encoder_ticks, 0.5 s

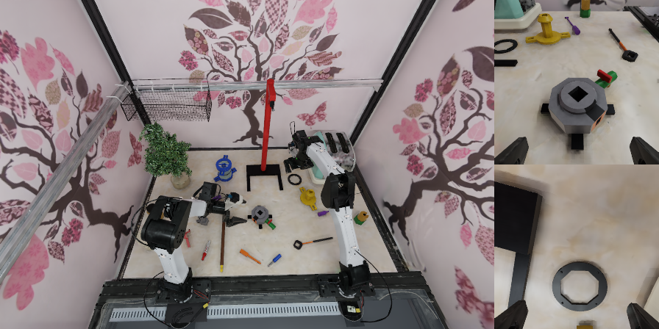R joints 12 147 139 -73 -1 -3, 523 -202 71, 19 5 -98, 24 -97 0, 87. L joints -15 104 45 2 65 55, 291 76 75, 0 -93 -37, -100 0 -1, 87. Camera -127 63 894, 65 -1 -76, -3 -100 -1
2181,3715,3633,1222,2041,2008,87,1883,3233,2555,2071,2784,2672,87

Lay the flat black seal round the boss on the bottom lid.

2182,3720,3637,1182,2045,2003,88,1883,3233,2555,2071,2784,2672,88
